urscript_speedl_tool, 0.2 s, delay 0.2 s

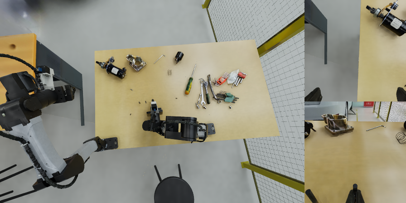R 4 880 168, -14 19 97, 99 -1 14, 4. L -400 591 161, -7 88 48, 99 0 13, 93. Camera 915, 0 98 19, 100 0 0

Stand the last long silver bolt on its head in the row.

speedl(in_tool([0.000, -0.001, 0.001, 0.00, 0.00, 0.00]), a=5) # right
rq_move(255) # right
speedl(in_tool([0.000, 0.000, 0.000, 0.00, 0.00, 0.00]), a=5) # left
rq_move(1) # left
